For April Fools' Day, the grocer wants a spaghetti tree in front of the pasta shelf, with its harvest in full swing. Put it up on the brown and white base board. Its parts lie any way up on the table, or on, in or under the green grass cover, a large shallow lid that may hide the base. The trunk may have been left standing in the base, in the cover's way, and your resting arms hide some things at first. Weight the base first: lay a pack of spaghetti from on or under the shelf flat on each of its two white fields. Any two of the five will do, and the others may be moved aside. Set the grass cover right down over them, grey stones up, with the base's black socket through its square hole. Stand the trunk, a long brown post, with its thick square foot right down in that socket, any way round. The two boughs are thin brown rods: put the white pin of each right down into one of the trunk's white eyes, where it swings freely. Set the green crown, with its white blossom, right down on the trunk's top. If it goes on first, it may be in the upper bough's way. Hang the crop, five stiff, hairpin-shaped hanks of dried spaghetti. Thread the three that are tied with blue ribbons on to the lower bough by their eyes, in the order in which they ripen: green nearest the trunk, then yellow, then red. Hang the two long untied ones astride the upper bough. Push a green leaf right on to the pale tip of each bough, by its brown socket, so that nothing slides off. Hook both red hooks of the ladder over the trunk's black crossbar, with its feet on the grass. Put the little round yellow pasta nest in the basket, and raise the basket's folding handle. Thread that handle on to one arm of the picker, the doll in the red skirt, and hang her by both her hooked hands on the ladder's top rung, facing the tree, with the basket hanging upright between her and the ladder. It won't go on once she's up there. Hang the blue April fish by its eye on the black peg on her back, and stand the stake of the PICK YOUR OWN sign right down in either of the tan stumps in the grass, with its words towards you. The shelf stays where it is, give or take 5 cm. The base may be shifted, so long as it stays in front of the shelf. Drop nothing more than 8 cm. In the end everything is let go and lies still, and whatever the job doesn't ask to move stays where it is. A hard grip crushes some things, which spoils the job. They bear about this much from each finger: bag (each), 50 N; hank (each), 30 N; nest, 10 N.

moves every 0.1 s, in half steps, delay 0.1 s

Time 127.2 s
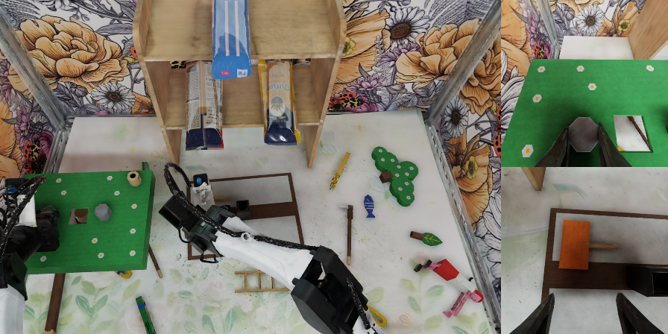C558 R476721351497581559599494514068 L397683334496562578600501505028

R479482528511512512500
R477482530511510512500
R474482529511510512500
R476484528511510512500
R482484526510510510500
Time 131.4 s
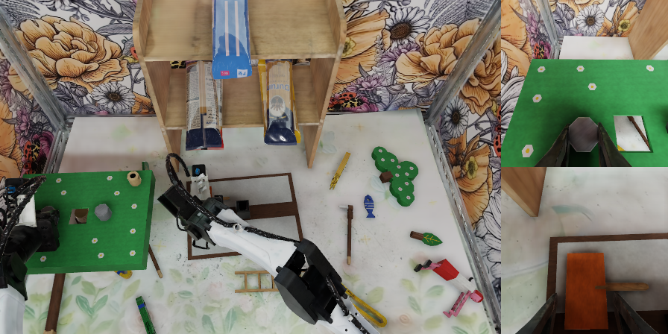C558 R471730365494576564600500508059 L397683334496562578600501505028

R506506495498498497491
R506506495498498497494
R504506495
R502502496
hold
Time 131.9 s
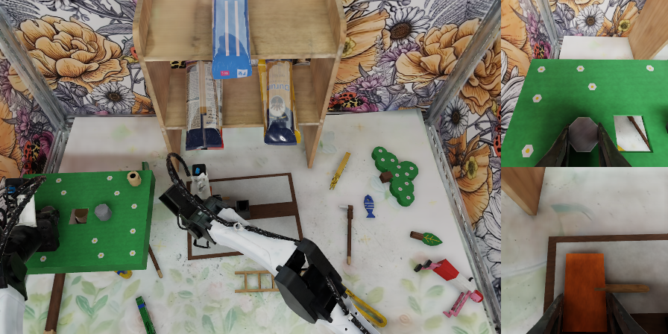C558 R471730365494577563600500509048 L397683334496562578600501505028

hold
R502498499500500500495
R502498499500500500495
R502498499500500500491
R502498499500500500493
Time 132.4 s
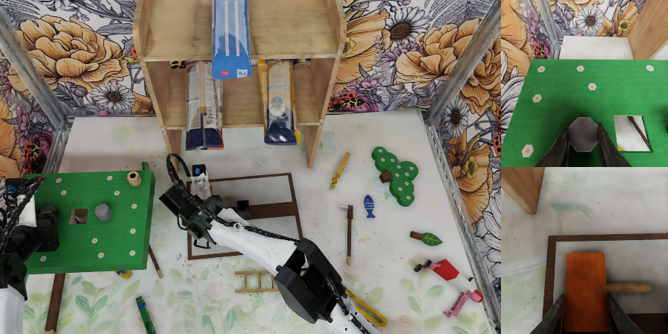C558 R471731364494577563600500509044 L397683334496562578600501505028

R502498499500500500494
R502498499500500500495
R502498499500500500506
hold
hold
